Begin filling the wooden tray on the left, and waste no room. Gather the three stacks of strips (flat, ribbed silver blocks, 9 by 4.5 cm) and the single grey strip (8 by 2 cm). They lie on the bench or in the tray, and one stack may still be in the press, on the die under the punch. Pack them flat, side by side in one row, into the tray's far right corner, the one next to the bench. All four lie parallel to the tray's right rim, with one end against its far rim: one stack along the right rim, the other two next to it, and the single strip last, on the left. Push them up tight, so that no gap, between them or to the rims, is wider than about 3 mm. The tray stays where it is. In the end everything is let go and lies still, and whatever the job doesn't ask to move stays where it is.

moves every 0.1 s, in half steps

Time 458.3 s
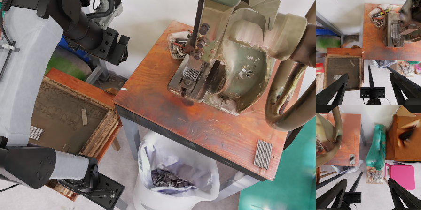C560 R610609280522587544590499456092 L467613355523589539590497456092

R489520486504500499500 L487524504501494499500
R478540471509500494500 L474548505503490500500
R465552461513498493500 L465566504503486500492
R454546464519492490500 L458564502506484500492
R452548471521490488500 L458562502507482499500
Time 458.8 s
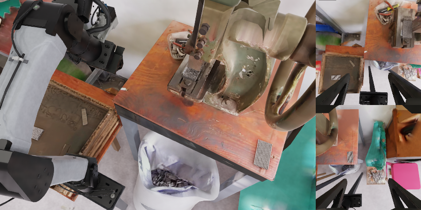C560 R606621272525585547588500453092 L462626357520589541592497462085

R466532488517488492500 L470538501506488500500
R467536501519488490494 L470540501504488499495
R469546508521488488494 L465546507508486500495
R456564506521490490500 L457562505507482499500
R466536508517492492500 L470540501504488499500
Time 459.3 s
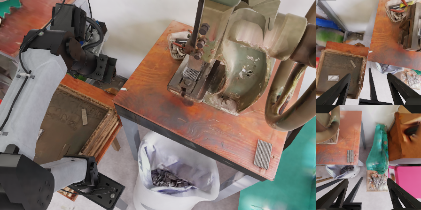C560 R600633270528578555589499455087 L455638358516588545596497471081

R471536522518492493500 L470540501503488500495
R477544534520492489500 L466546508508486500495
R464562541521494493500 L459562506507482499500
R467540532517494500500 L469544500503488500500
R470536541517496503494 L470542501503488500494
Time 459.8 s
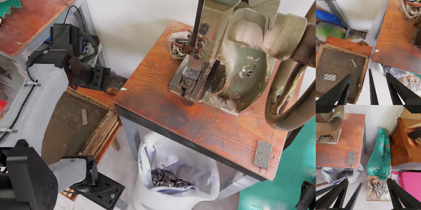C560 R596644275533571563590496457085 L449650359512587548598498479075

R478538555520496497494 L466546508508486500494
R469554563520496500500 L459562506506482500500
R473540541514500506500 L470544498503488500500
R478542538511504506500 L470544501503486500495
R485542548514504500500 L465552507506484500495
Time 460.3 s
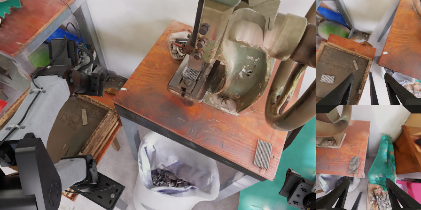C560 R593653286533561572592496461081 L443660361508585553599499487068

R478558555513504502500 L457570505503482500500
R481548532507506507500 L469554500499486501500
R484552532506506509500 L470554498497486500495
R489550544510506502500 L465556507503484500495
R479564553510504502500 L455572505501480501500
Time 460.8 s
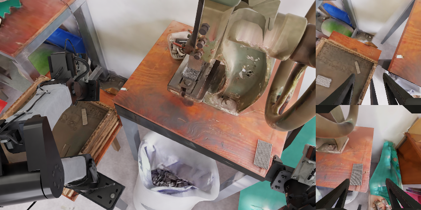C560 R590661297534552578593495463081 L437672363503583556600499496063

R481556529504506507500 L468556495497486500500
R484558527503508509494 L468554495499484501494
R490550541510506502494 L460558505504482501494
R482564548508504503500 L455574502501480501500
R483568534503504506500 L455584494497480500495
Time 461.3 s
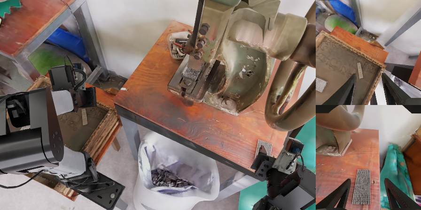C560 R587672308534545583593497464076 L430685365497581558600499505056

R487556524500506506500 L455580497499480501495
R491542520503506503500 L453578498499478501500
R494526511500506503500 L468554492496484501500
R496520501499504504500 L470548493497486500500
R500504500 L470538501501486501500
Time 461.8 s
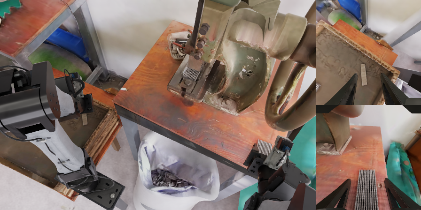C560 R585678311535544583593498462076 L423698366492580559599500514053

L470544498499486501500
L475540494499486501500
L475532497500488503500
L479522495499490501500
L482518495499490501494
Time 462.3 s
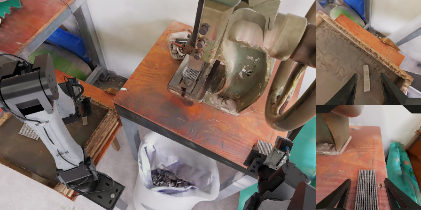C560 R585678311535544583592499462076 L420705366489581558598500519051

L482512501501492501494
L482516501501492501500
L480516500501492501500
L480516503501492501500
L482512504501492501500
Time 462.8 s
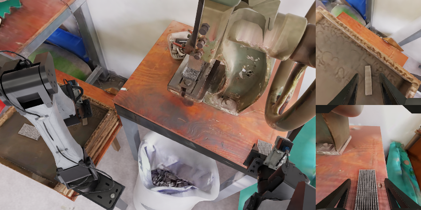C560 R585678311535544583592499462076 L419709366487581558598500522047

L484506504501492501500
L484498507503494503500
L484496510503494503500
L486496508503494503500
L486496508503494503500
L486496508503496503500
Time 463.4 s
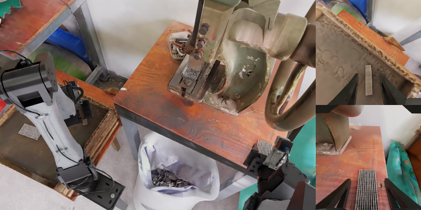C560 R585678311535544583592499462076 L419710365487581557597500523047

L486496508
L486496508
L486496508
L487496510
L490496510
L491496508
L493496507
L493496507
L493496507
L493496507
L493496507
L493496507
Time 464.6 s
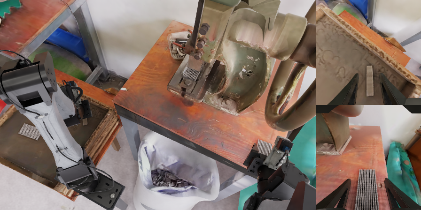C560 R585678311535544583592499462076 L418709366486581557597500524047

L493496507
L496498504
L497498503
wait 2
L501504499499498499500
L501508496497498497500
L503512492494498497500
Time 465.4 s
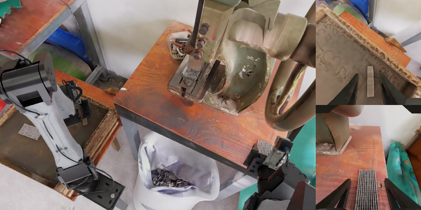C560 R585678311535544583592499462076 L417710366485581557597500524047

L504514490494498497500
L506516489493496496500
L506518486492496494500
L509518486493496493500
L509516486493498493500
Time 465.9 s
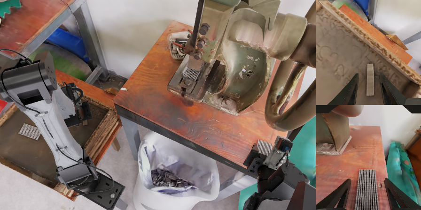C560 R585678311535544583592499462076 L418712364486583554597499526047

L509518486492498494500
L509518486493498496500
L507516487493498496500
L509516486493500496500
L507516487493500496500
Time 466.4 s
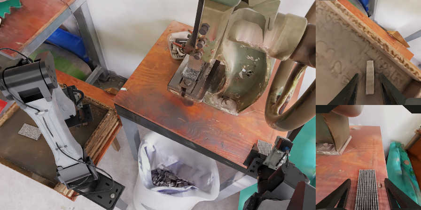C560 R585678311535544583592499462076 L418715362487585551596498527047

L509516486493500496500
L509516486493500496500
L509516486493500496500
L509518486493500496500
L509518486493500496500
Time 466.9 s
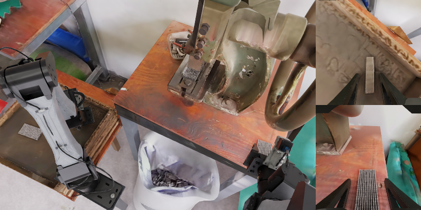C560 R585678311535544583592499462076 L419718360488587548596498527047

L509516486493500496500
L500500500500500500500
hold
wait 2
L501500499500500500462
L501500499500500500462
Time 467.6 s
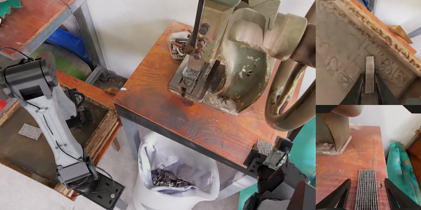C560 R585678311535544583592499462076 L419718360488587548596498527022

L501502499500500500482
L501502499500500500493
L501502499499500499493
L501502496499500499493
L501500499
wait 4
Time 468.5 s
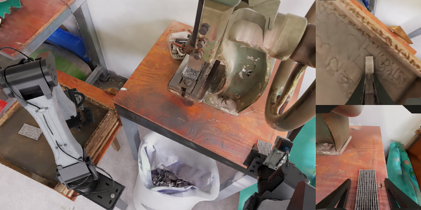C560 R585678311535544583592499462076 L419718360488587548596498527017

R497506500497500503500
R494512497
R496516496493500504500
R494520494493500504500
R496514496494500503500
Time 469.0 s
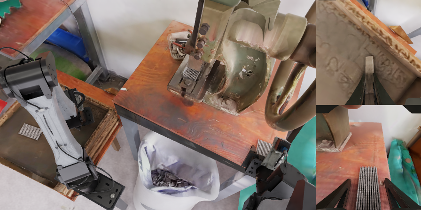C560 R584681311533547581593500462076 L419718360488587548596498527017

R497512497496500504500
R497514494496500504500
R496518493494500506500
R496520493491500506500
R497516494493500504500
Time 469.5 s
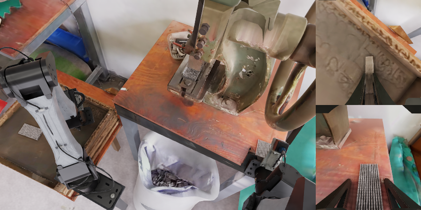C560 R584683310533550580593500462076 L419718360488587548596498527017

R500500500500500500500
hold
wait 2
R500502500500500500460
R500502500500500500460
R500502500499500501480
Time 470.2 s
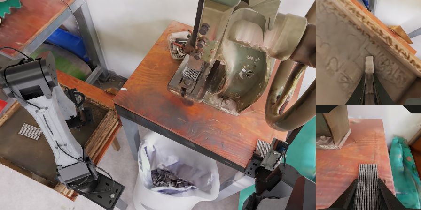C560 R584683310533550580593500462045 L419718360488587548596498527017

R499502499499500501491
R499502499499500501490
R499502499499500501490
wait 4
R500482497501500499490 L498482507503500500490
R499464496504500496490 L496466513506500503490
R488448479504500496490 L494440508504506501490
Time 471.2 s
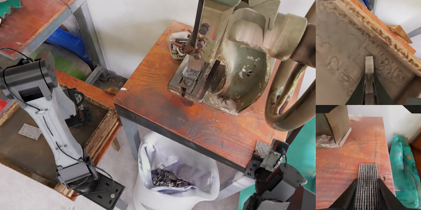C560 R582682308532553579593501462045 L419716359489588546596498527017

R481434466504500496490 L493418504503512500490
R465420475509502494490 L480420514506522503490
R456416495511502492490 L471434531511532503490
R449420505513506493490 L470450535511540503490
R450444518511512495490 L470466532510544502490
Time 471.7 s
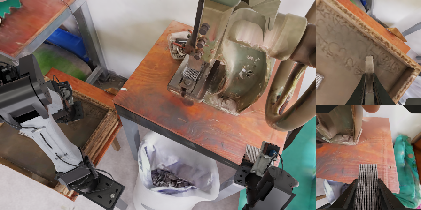C560 R569672303527555579595500467045 L413706359494589544598497518017

R454452536513516493490 L467476538511546503490
R456466543510520496490 L463484539511546503490
R483464537511522497490 L478496529508538500490
R485460545516526496490 L480506522506540500490
R472458558518524496490 L474510525506540500490
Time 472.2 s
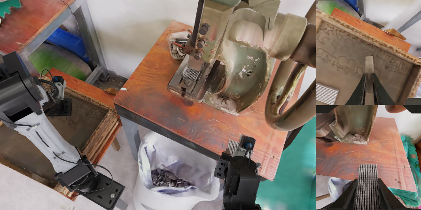C560 R556673308529556577594497467045 L405704364503588547600498498017

R455462566518520499490 L461512529506542500490
R475464552517520500490 L474506525508536500490
R474464553518522502490 L474508525508538500490
R461466560518520502490 L473510526507540499490
R445470570518516502490 L460514531508542500490
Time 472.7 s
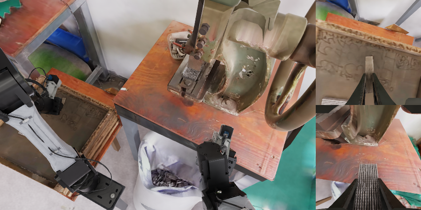C560 R544675316533556576593495464045 L396707367513589544598496479017

R464468557518516502490 L470510526510534502490
R462470556518516502490 L480512528511532500490
R454474562517516503490 L490518530509530497490
R438478568517514503490 L487526532509530497490
R457476556515514504490 L493520524507524499490
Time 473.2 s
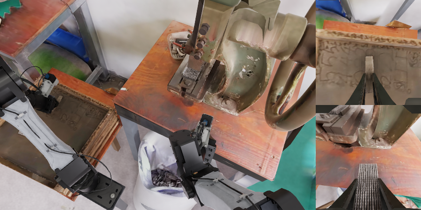C560 R533676325535554576592495461045 L390711372519588543593498463017

R457480553514514503490 L508522526507520499490
R458482555514514503490 L521524527507514499490
R450484557514512503490 L528530529506512497490
R471480542514512503490 L527522524506510494490
R483486537514512503490 L522510520504508496490
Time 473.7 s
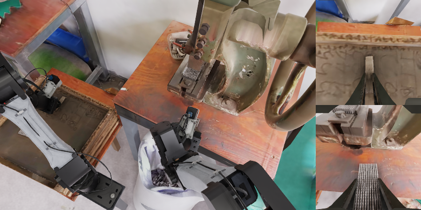C560 R525677331537554576591496459045 L391715374521588542591498459017

R487494535514510503490 L514502517506506497490
R487494532513508502490 L513500516506506497490
R490494530513508502490 L513500516506506497490
R491490531514508503490 L513500516506506497490
R494492531514506503490 L513502516506504497490
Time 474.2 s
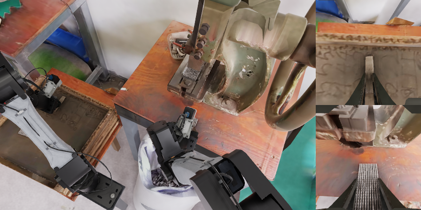C560 R523681333539553575590496457045 L391715374521588542591498458017

R494488528511506503490 L514502514506506497490
R497490525510506502490 L513502513506504497490
R497492525510506502490 L513502510504504496490
R500496525511506503490 L511504509504504496490
R500500525511504503490 L511504509504504496490
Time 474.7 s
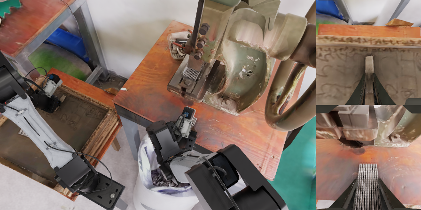C560 R523682334539552576590497456045 L391715375522588543591498458017

R501498521508504500490 L511504509
R503498517506504500490 L511502509
R503496514 L510502507
R504496516 L508502509
R504496516 L508502509
R503496514 L510502507
R503496514 L510502507
R503496514 L510502507
R504496516 L510502507
R504496516 L510502507
R503496514 L510502507
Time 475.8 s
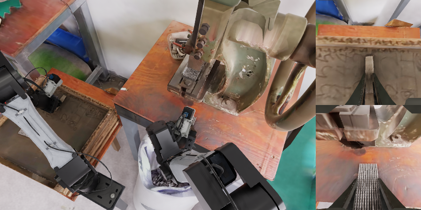C560 R522683335539551577590498456045 L391715375522587543591498458017

R503496514 L510504507
R504496516 L506502506
R504496516 L504500504
R504496516
R503496514
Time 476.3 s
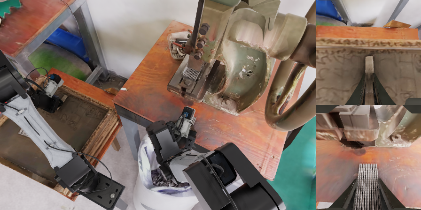C560 R522683335539551577590498456045 L393715376524587544590497457017

R503496514
R501496513
R501496513
R500496511
R500496511
R500496511
R500496511
R500496511
R500496511
R500496508
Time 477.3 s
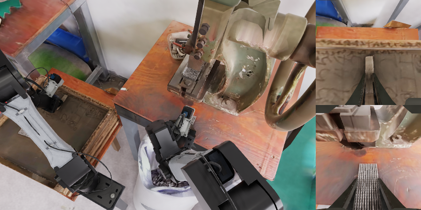C560 R522683336539550577589498455045 L393715376524587544590497456017

R501496507
R501496504
R501496504
R501496504 L506506503
R501496504 L511510506
R501496504 L517514503
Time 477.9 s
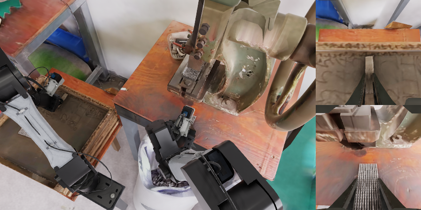C560 R522683336539550577589498455045 L393715378523586546589500455017

R501496504 L520516497
R501496504 L523518492494496497490
R501496504 L520518489493496496490
R500496503 L524520485492494494490
R499496501 L527518485492496494490
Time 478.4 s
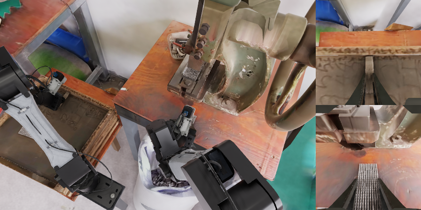C560 R523683336540550577589499455045 L394716380522586547589501455017

R499496501 L526518483492496494490
R499496501 L521516485492496494490
R499496501 L520514486494496494490
R499496501 L519514485494498494490
R499496501 L519514485494498494490
